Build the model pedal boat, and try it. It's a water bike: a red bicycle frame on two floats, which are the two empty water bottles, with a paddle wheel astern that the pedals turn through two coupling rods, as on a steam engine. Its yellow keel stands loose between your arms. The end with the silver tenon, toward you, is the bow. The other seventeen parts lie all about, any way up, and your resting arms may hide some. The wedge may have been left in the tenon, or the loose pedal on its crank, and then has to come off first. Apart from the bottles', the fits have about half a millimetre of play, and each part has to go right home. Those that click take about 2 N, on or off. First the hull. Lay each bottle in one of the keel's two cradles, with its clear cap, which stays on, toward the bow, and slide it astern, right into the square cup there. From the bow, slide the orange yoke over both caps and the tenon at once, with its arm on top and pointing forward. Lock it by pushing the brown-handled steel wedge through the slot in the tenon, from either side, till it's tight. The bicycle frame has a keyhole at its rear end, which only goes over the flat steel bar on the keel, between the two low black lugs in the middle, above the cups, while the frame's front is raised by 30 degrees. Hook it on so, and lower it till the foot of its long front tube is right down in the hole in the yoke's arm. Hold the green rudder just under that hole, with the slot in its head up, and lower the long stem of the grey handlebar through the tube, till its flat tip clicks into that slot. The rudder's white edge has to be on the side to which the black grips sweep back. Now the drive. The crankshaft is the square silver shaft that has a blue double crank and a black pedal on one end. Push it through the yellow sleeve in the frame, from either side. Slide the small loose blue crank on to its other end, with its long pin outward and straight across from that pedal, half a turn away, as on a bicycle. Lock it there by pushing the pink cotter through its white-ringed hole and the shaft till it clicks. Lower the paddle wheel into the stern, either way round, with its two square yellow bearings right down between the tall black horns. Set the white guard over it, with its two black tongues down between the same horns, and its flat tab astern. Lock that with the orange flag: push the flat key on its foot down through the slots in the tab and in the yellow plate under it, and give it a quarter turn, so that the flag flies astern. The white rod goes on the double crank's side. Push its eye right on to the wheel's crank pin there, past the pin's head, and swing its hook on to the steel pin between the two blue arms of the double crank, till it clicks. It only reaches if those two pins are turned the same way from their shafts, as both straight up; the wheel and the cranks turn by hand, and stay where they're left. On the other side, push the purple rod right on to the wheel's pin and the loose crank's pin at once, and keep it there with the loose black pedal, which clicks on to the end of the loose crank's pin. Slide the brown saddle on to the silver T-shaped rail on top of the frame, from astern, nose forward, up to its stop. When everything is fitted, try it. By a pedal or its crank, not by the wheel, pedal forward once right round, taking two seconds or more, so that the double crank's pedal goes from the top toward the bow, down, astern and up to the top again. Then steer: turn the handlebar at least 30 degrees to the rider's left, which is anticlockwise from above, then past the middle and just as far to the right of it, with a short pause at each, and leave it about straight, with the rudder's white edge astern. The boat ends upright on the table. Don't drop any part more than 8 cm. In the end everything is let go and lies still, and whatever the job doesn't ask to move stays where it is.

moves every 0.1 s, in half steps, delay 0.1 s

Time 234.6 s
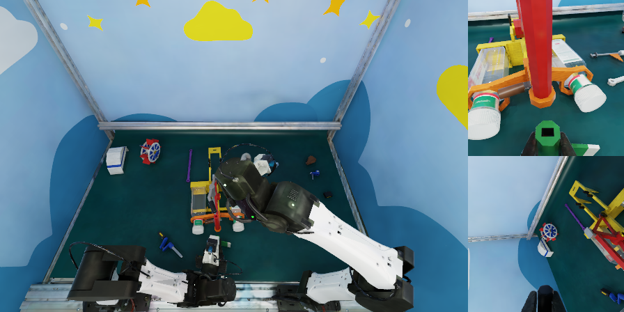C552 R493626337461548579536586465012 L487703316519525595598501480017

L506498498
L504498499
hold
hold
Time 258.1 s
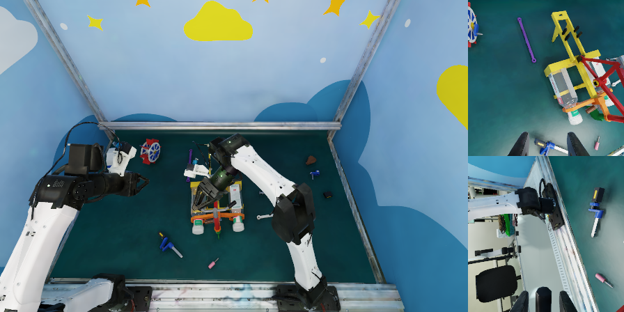C552 R472662325435550443524585547027 L430651345540574554591472470034

R510484524526500517500
R519480525532500521500
R526474517535498522500
R538464515536498520500
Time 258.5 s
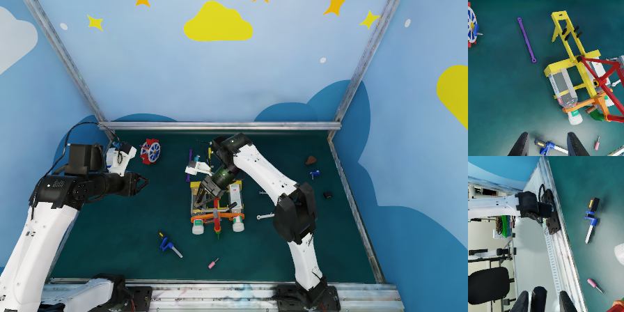C552 R473662328432549446518583553027 L430651345540574554591472470034

R544458519535500518500
R542456526537502517500
R538458527538502519500
R530438520535506522500
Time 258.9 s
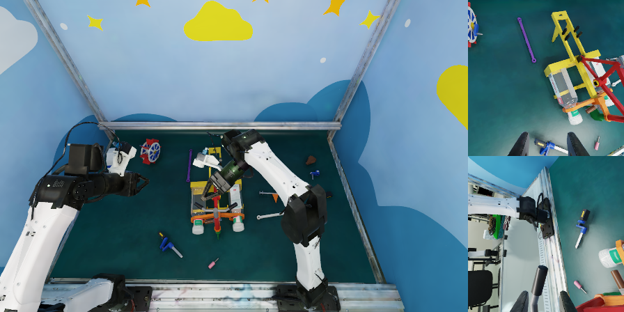C552 R478658333427549453511576564027 L430651345540574554591472470034

R524418515529512524500
R511388507518518522500
R498366501507524516500
R474390483504524499500
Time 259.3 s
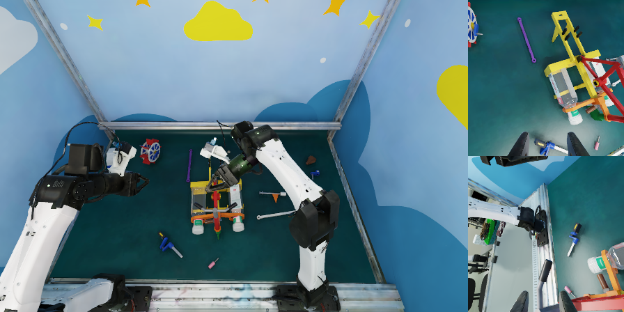C552 R481649336420548463508569572027 L430651345540574554591472470034

R457420466505524484500
R448474450508522468500
R447512454515524457500
R472514484517524467500
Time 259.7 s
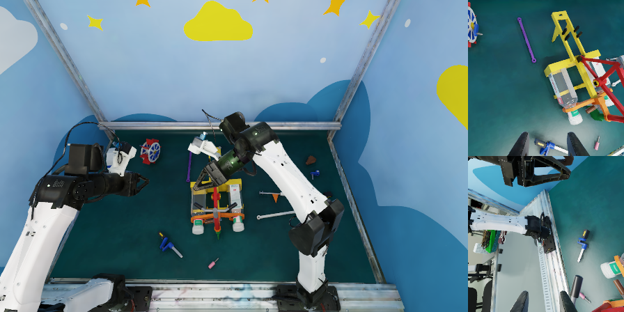C552 R473640329422554467517568571027 L430651345540574554591472470034

R477524495521526468500
R476532497525528467500
R470542487532530462500
R467546477536528461500
